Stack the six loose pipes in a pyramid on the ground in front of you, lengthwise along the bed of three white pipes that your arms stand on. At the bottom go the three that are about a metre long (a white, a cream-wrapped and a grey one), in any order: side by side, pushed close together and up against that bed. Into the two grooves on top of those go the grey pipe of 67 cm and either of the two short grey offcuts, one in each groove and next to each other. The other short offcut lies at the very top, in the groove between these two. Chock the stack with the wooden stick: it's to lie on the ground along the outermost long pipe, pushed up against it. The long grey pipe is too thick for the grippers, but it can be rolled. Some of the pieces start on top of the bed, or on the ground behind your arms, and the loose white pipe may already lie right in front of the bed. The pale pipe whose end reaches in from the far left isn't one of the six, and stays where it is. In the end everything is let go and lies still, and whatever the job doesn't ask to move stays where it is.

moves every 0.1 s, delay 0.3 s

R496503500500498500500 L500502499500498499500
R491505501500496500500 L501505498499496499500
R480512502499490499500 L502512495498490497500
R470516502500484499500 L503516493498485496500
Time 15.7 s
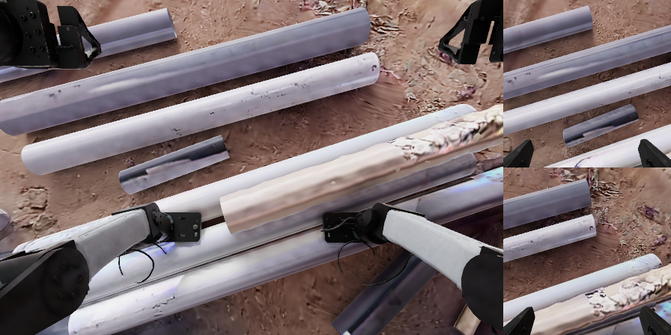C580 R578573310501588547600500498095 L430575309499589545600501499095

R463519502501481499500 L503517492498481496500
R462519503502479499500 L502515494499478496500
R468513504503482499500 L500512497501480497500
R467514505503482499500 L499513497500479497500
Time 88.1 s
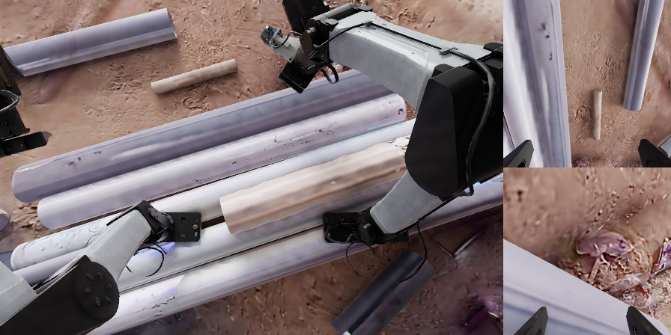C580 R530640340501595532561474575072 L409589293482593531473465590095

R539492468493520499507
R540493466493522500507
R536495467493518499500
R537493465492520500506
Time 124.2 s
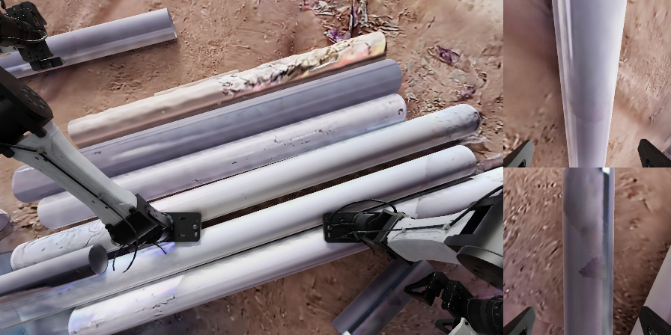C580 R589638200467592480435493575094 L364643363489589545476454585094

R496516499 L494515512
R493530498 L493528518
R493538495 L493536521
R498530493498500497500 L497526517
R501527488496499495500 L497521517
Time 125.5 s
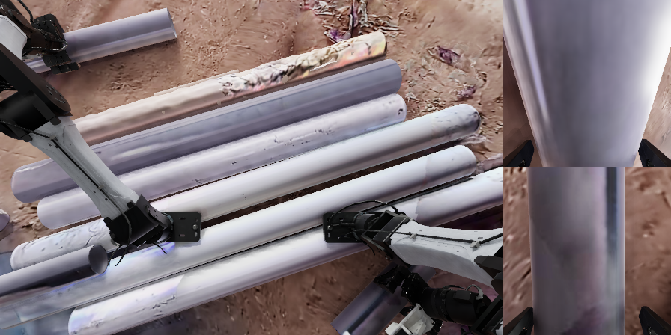C580 R581658198466592482436491576094 L359663372489588546477453585094

R500511494 L500508510
R501507494498499498500 L502505507
R502504495498499498500 L503503505
R503502495 L504503503
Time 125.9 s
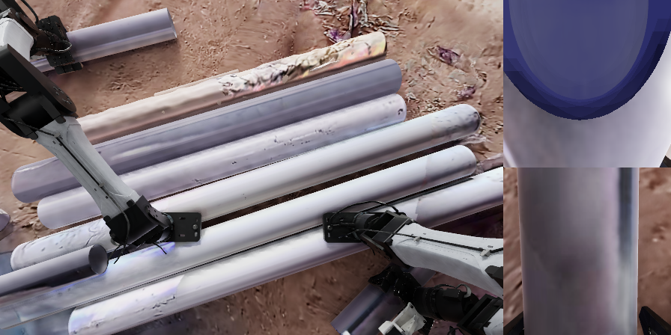C580 R580663197466592481436491576094 L358666375489588547477452585094

R502502496 L504503503
R501502496499499498472 L504503503499500499477
R501501497499499499472 L504503503499500499477
R501501498499500499482 L504503503500500499487
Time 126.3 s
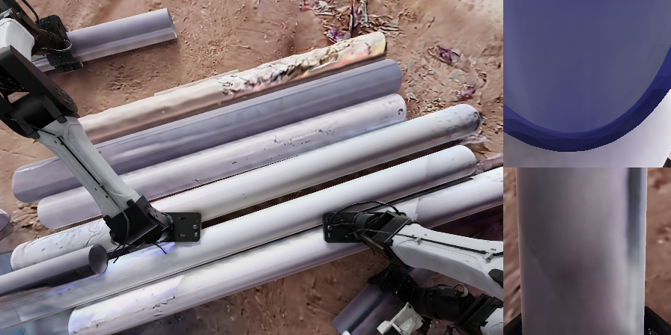C580 R580664197466592481435492576094 L358666376488587547477451584094

R501501498499500499482 L504503503500500500487
R501501498499500499482 L504503503500500500487
R501501498 L504503503
R501501498 L504503503
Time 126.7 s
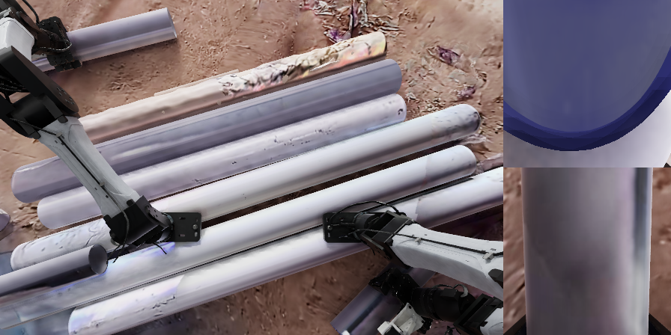C580 R580664196467592480435493576085 L358666376488588547477452585085

R501497498 L504500501
R501493498 L505497500
R502481497 L506488495
R503468496 L508480490
R508453492498498498490 L510469482
R512444489498497498490 L512458474
R515443493499494498490 L513446469
R517446500500490500490 L511434470
R523453510501484500490 L511422471504499502490
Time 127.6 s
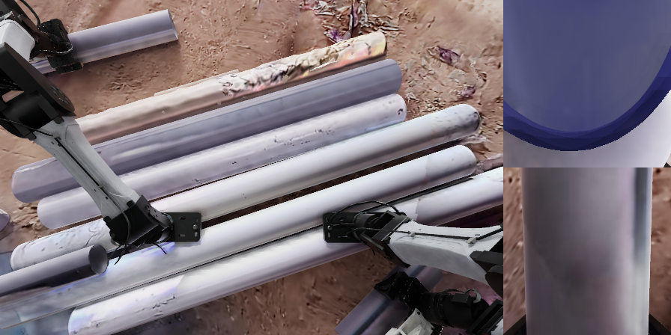C580 R582655195468592478435495576085 L360666373489588546477453585085

R517468510501486500490 L502424486508498504490
R521470511500484499490 L503418489509498505490
R514479507500489499490 L499428501511499507490
R521477508499487497490 L507432495509499505490
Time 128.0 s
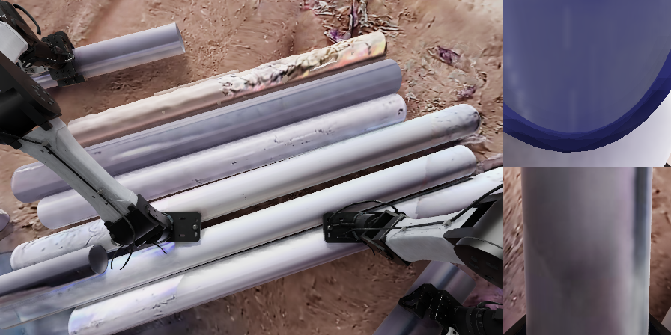C580 R588641193473592473427498569085 L367662358494593536475464590085

R524477507498486496490 L512433491507499505490
R528475510497484495490 L518432485505499504490
R523478506497488495490 L514436490506499505490
R522480509498488495490 L515435490506500505490
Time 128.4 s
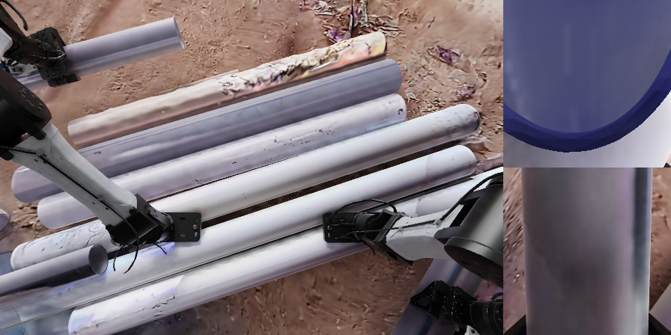C580 R592636197475592472419496559085 L370653353494593536474464590085

R522481512499487496490 L517438488505500505490
R526481516499484496490 L523439482503499505490
R522482511498487495490 L518445485504499505490
R522482512499487495490 L520449483503499504490
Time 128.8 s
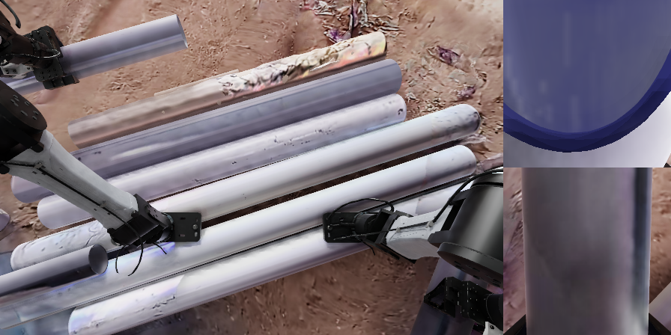C580 R598633200480592468412497547085 L376645347495594534474466590085

R523482514499486495490 L521453480503499504490
R528481518499483495490 L526456474501499504490
R523483513499488495490 L520459480502498504490
R522484513499488495490 L521462480502498504490
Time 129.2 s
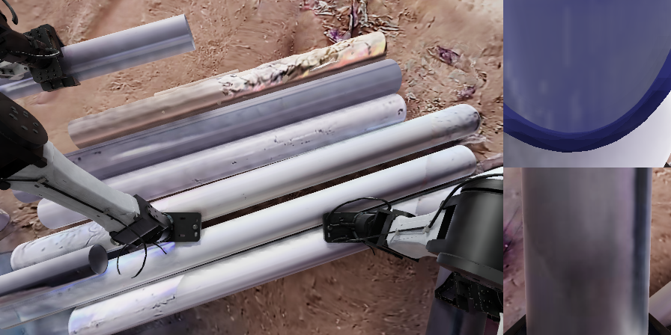C580 R603631205484592465406497534085 L383637341496595531474469592085

R522484515500487496490 L522466478502498504490
R526483519500483496490 L527470471500498503490
R522484514500487496490 L522470477501498503490
R520487516500487496490 L522471478501498503490
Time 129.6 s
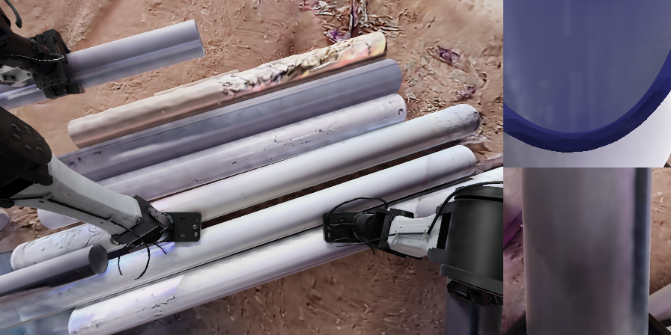C580 R609628209490592463402497520085 L390633333497596526474474593085

R519488520500486497490 L523473476500498503490
R521488525501483497490 L528475469498498503490
R519488519501487497490 L522476474499498503490
R517489520501488496490 L523478473499498502490
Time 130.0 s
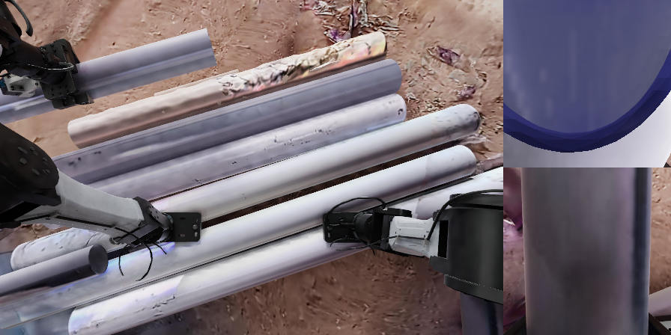C580 R614626215496592462400498506085 L398631325498598521473479594085

R516490524501487496490 L525480472498498502490
R517490530501484496490 L530483467496498502490
R515489523501488496490 L524483473497498502490
R515489522501488496490 L525484472497497501490
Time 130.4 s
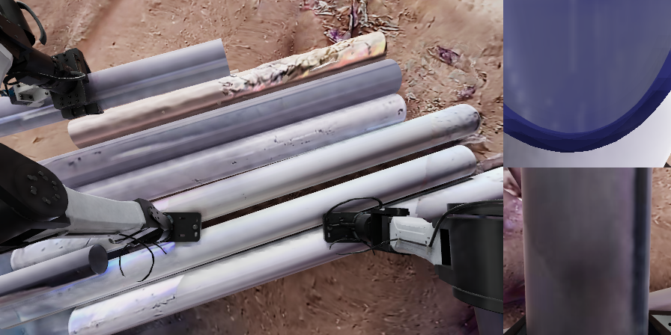C580 R617625221501593462400498491085 L407629317500599516474484595085

R516489525501487496490 L526487471496497501490
R518489531501483497490 L531489465494497501490
R516490524501487496490 L526489470495497501490
R516489523502488496490 L526490470494497501490
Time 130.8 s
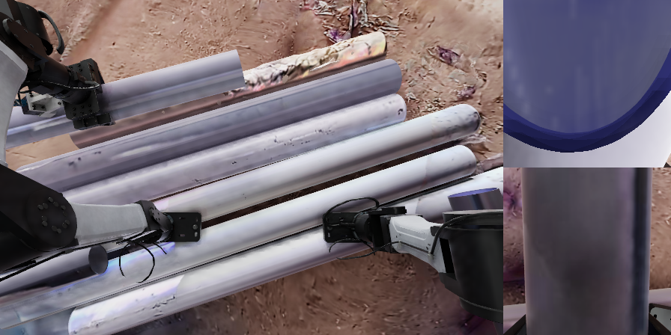C580 R620625228506593463403498478085 L415628310501599511474490596085

R516489526502487496490 L527492469494496501490
R519489533502483496490 L531494464492496500490
R516490526502487496490 L525493469494496500490
R515490527503487496490 L525495469493496500490
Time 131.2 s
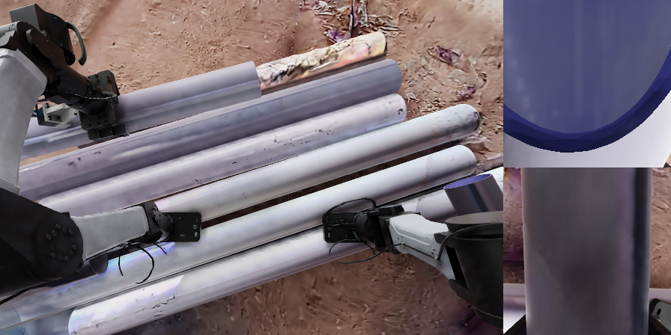C580 R622625235511593464407497464085 L425628303502600505475496597085

R516489530503485495490 L528498469492495500490
R518489536503482495490 L533501468491496499490
R514489543504480495490 L532505467491496499490
R509489548504478495490 L528509468492495499490
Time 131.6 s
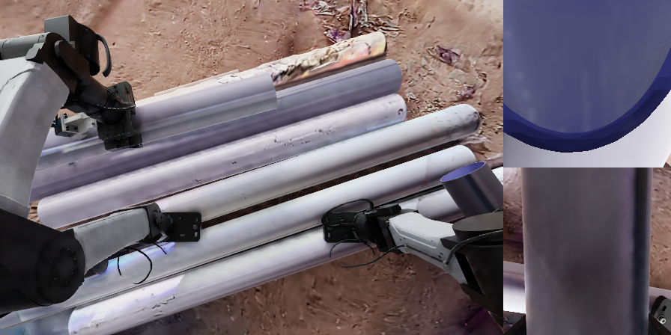C580 R625624242515593465413495451085 L434629296503600498474503597085

R507489540504482495490 L519506473494494499490
R505489541505482495490 L511506480497494499490
R503489543505482496490 L505507485499495500490
R503489540505484496490 L503506487500496500490
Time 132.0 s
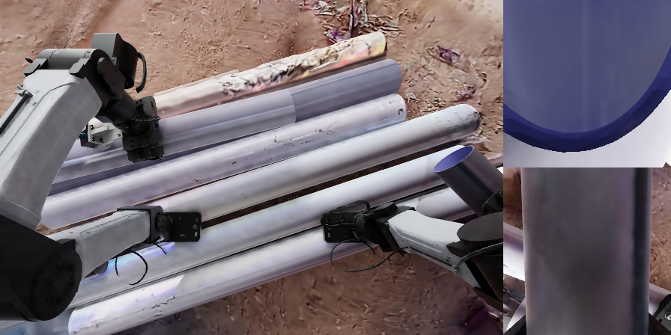C580 R625624254522593469425495434085 L444634289504599489476512596085

R501488545505482496490 L502504488
R500488546505481496490 L502501490
R500489542505483496490 L501498490
R500489545505482496490 L501496489
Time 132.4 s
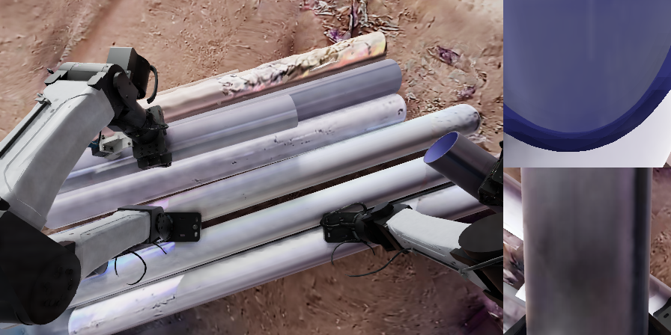C580 R624623264526593474439495421085 L445638287505599488472513595085

R499489547505481496490 L501494489
R500488544506483496490 L501493489
R498488546506482496490 L501493488
R497487548506481497490 L501493488
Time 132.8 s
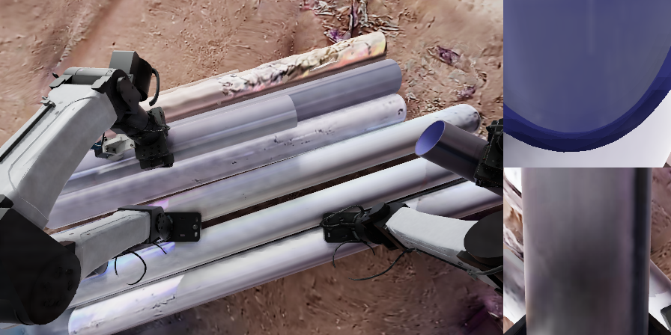C580 R621623274530593479454495411085 L446640287505599489472512595085

R497488544506483497490 L501493488
R492488545507481498490 L501493488
R487487545507479498490 L501493488
R489487539507482498490 L501493488
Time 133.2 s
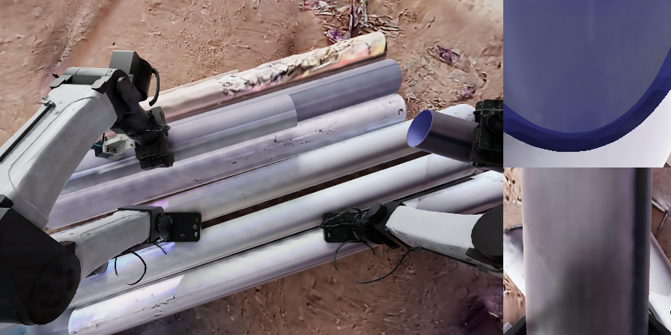C580 R619623286534593485472494404085 L446640287505599489472512595085

R485487542507481498490 L501494488
R482487542507479498490 L501497489497500500490
R485487537507483498490 L500499491497500500490
R481487540507480499490 L500500495
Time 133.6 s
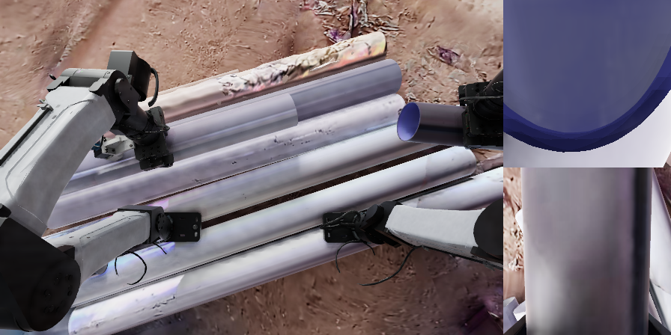C580 R614622295536593492490495401085 L446639287505599490471511595085

R480486543507479499490
R484487538507483499490
R479486541508480500490
R477486542508479500490
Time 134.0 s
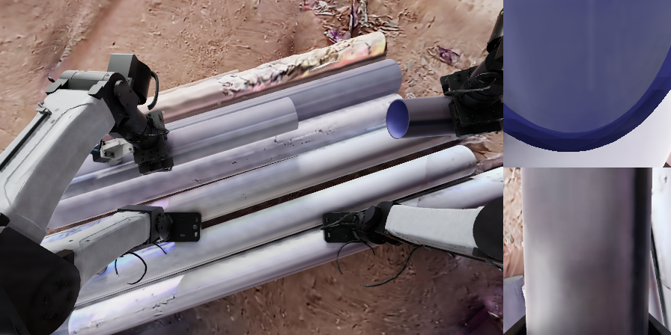C580 R608622302536593498509494401085 L446638284505599488471513595085

R482486538508482500490
R476486542508480500490
R474485543508478500490
R479485538508482500490
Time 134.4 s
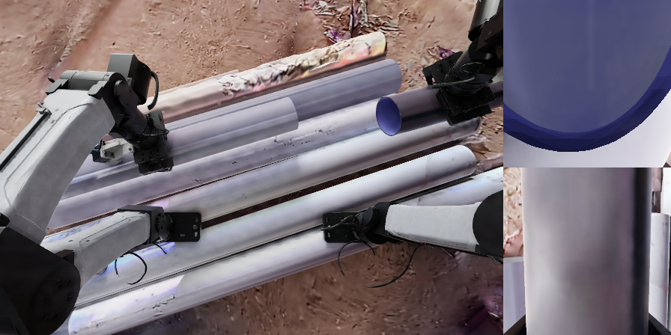C580 R602621310535593504528494404085 L446638284505599488471513595085

R474484538509480501490
R471484536509478501490
R463484537508474501490
R457483539509471502490
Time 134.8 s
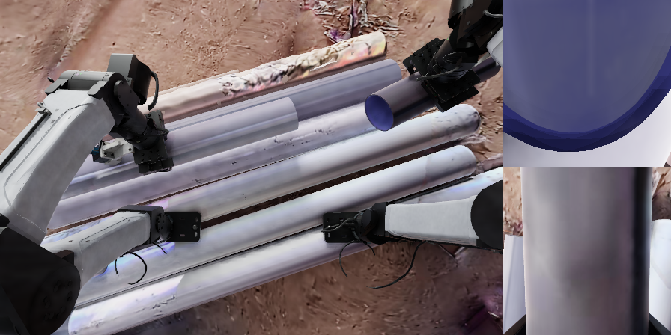C580 R595621317533594510546494411085 L446638284505599488471513595085

R458483539509471503490
R462482537509474503490
R469483533509479503490
R472483531509482502490
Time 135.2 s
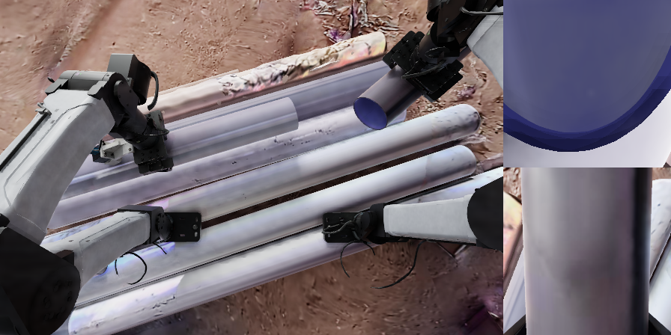C580 R584620323529594517566494425085 L446638284505599488471513595085

R475484528509484503490
R477483528509486503490
R478483527509488503490
R480483526510489503490
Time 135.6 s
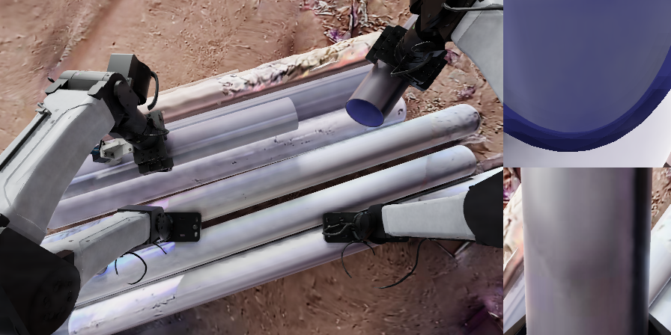C580 R577620328524595522580494440085 L446638284505599488471513595085

R483484524509491503490
R484484523509492503490
R483483523509492503490
R482483523510491504490
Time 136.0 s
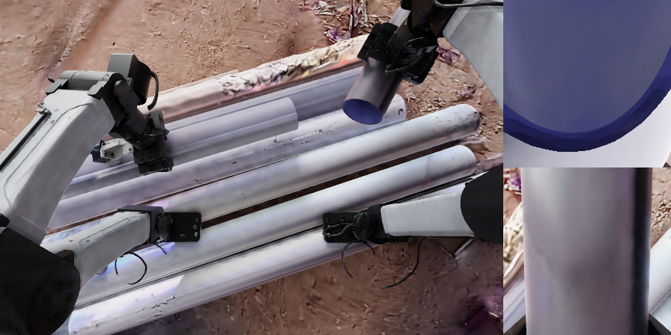C580 R572619330521595524585494448085 L446638284505599488471513595085

R483483522510492504490
R486483522510494504490
R488483521510496503490
R489483521510497503490
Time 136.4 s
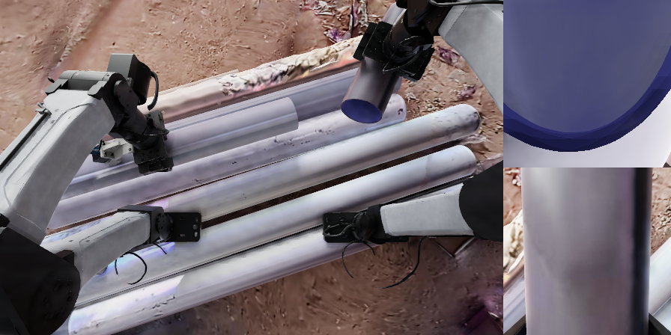C580 R570619331520595525588494453085 L446638284505599488471513595085

R489483521510497503490
R490484521510497503490
R490484521510497503490
R491484521510497503490
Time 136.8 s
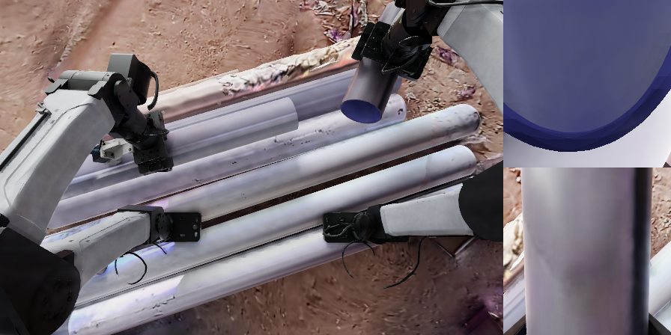C580 R570619331519595525589494455085 L446638284505599488471513595085

R491484520510497504490
R491484521510498504490
R490484520510498504490
R491484520510498503490
R491484520510498503490
R491484520510498503490
R491484520510498503490
R500500500500500500490
R500500500
R501502497
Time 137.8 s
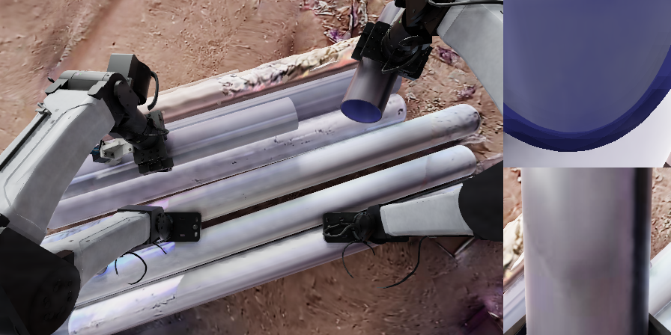C580 R569619332519595526589495455085 L446638284505599488471513595085

R501501498
hold
R498495504503500501490
R494488514507499502490
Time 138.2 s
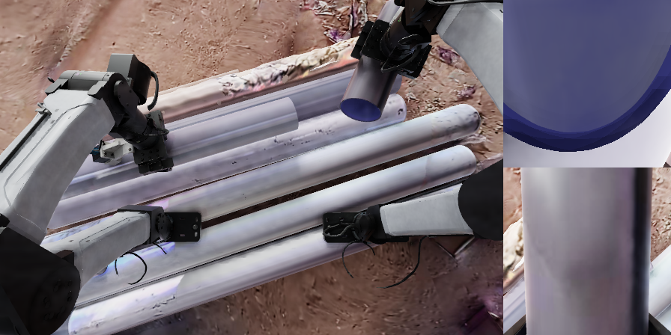C580 R569619332518595526589495456085 L446638284505599488471513595085

R492484519509498503490
R492485518509498503490
R494488514507499503490
R495493508505499502490
R496494506504499502490
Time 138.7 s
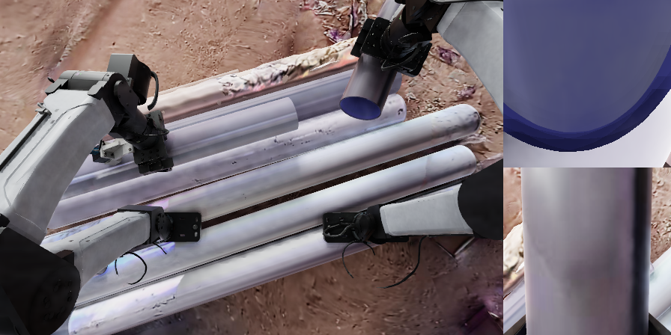C580 R569618333518595527590496456085 L446638284505599488471513595085

R496494506504499502490
R496494506503499502490
R496494505503499502490
R497494505503499501490
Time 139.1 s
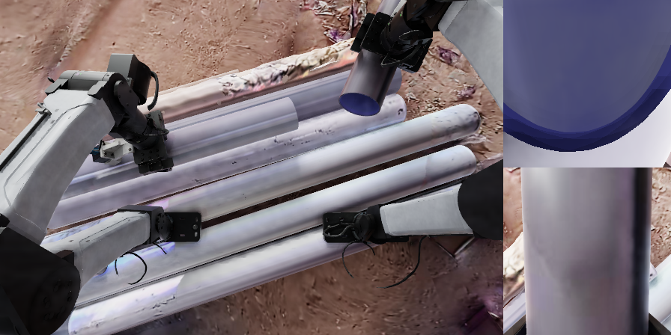C580 R568617335517594530590498456085 L446638284505599488471513595085

R497494505503499501490
R497494505503499501490
R497494505503499501490
R497494505503499501490
R497494505503499501490
R497494505503499501490
R498495504
R499497502
R500498501
hold
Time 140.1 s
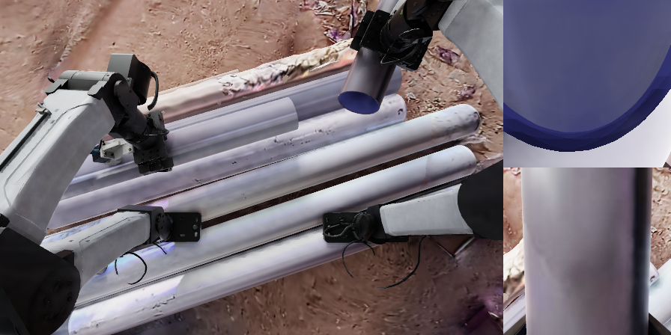C580 R567616336516593532590499457085 L446638284505599488471513595085

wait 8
R497498500500498500490 L500503500503500501490
R493498500500496500490 L500507501506500502490
R484497500500489500490 L499512501509500503490
R475496501501484501490 L498514504512499505490
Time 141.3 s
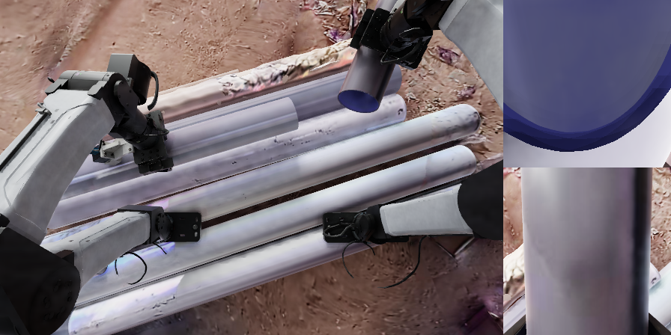C580 R567616337516593533590500457085 L446638284505599488471513595085

R468495502501478501490 L497515508511499505490
R464494503501476501490 L497514511509498504490
R462493503501474500490 L496514513507498503490
R462493504501473500490 L496514513506498503490
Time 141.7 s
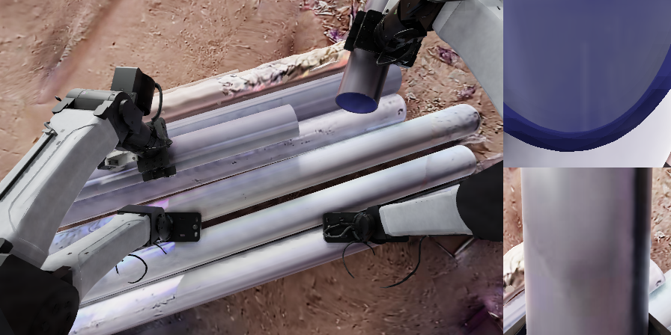C580 R562616337512593534594500467085 L447642281504600493472507596085

R462495503501472501490 L497514512505499503490
R463498503500472500490 L497513511504499503490
R462501502499472500490 L498510510503499502490
R460502503498472500490 L498509508
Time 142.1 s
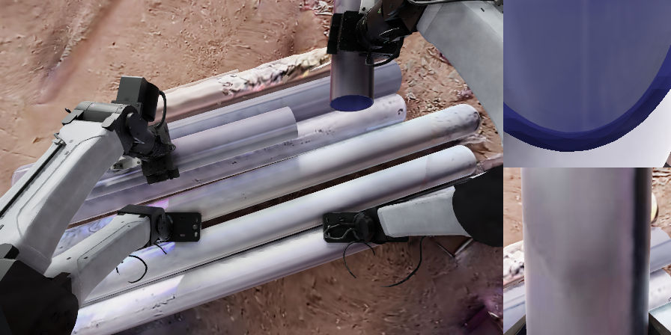C580 R551613338503593537600500492085 L446645282503600498472503596085

R460506501498472499490 L498508507502499502514
R460510497497472498490 L498508507502499501511
R461511493497472497490 L498508507501499501509
R460510493498472497490 L498508505
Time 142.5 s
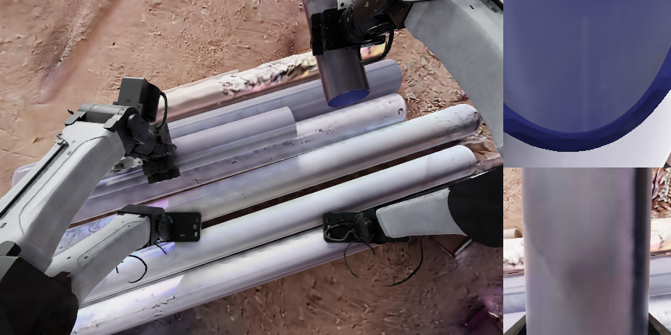C580 R539610340492592539598500519085 L446646282502600499472502596086

R461510493498472497490 L499504505
R461510492499472497490 L499500505
R461511492499472496490 L499488505
R461511492499472496490 L499475506
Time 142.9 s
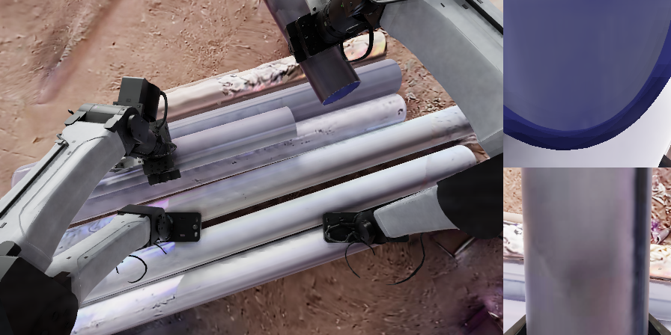C580 R527610339484592537589497546085 L446646283502600499471501596094

R463511493498473497490 L496463506
R466511493498475497490 L492459504
R474512492497480497490 L490467501
R474512491497481497490 L483471500497500501500
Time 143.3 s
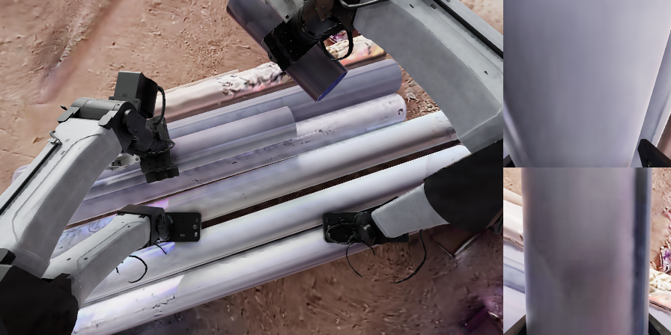C580 R515610338478591535573492568085 L446641284502600501471500596094

R473513490497481497490 L476473500496501501500
R473513490497481497490 L473472503497501501500
R471514488497481498490 L469477503497503501500
R471514487497481498490 L466482501497504501500
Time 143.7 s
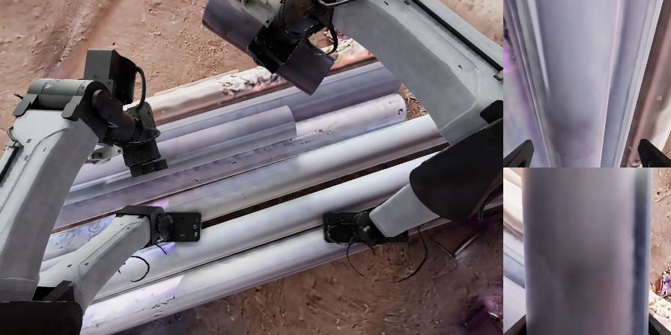C580 R506610337474591532557488581085 L443629286502600503469498595094

R470514487498481498490 L461484501497504501500
R479514490497486499490 L473490502497505500500
R478514489497486499490 L471493501498506500500
R476514490497485499490 L467496498498506500500
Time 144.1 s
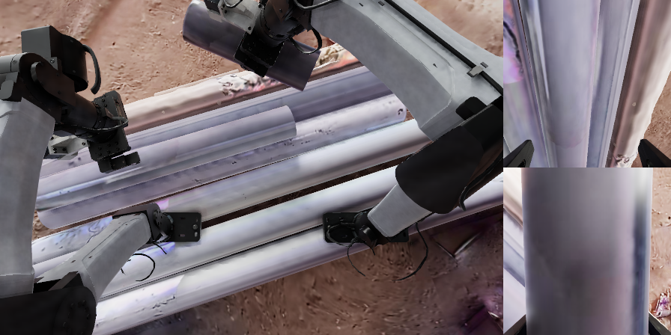C580 R497610335470591529541485590085 L432620287501600503466498594094

R471514489498483499490 L458494497498504500500
R467515486498481499490 L456496496499505500500
R468516485498481498490 L456498493499506500500
R468516486498481498490 L456501490499506500500
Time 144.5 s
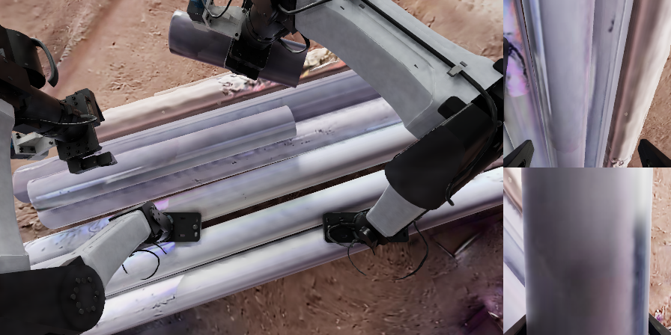C580 R491611334467591526528483594085 L422616285502600501466500594094

R478515489497487499490 L469502495500506501500
R479517488496487498490 L469502493500507501500
R477518486496486498490 L466502488501506501500
R470519485496484498490 L457502483500504501500
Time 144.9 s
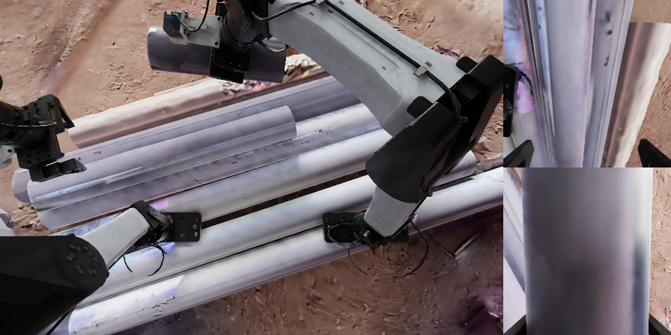C580 R481611331464590523511479597085 L409614281502600500465501594094

R477519485495487498490 L467503490500504501500
R476524483494487498490 L470504488500506501500
R474527481493488498490 L468504483500505501500
R468530480492486498490 L461504475500503502500
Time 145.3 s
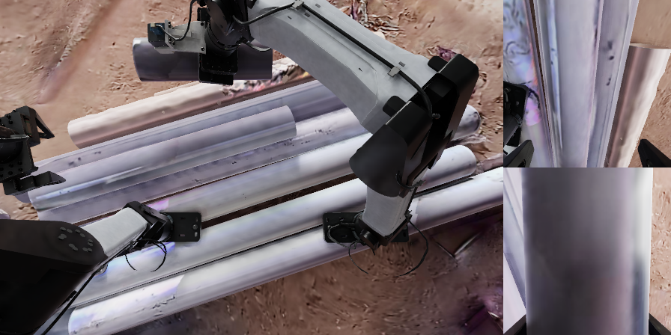C580 R475612330462590521501477597085 L401614276502600500465501594094

R474528481492489498490 L469504483500504502500
R476530479491490497490 L471505481500505502500
R477531479491491497490 L470505477500505502500
R472532479491490497490 L465506468500504502500
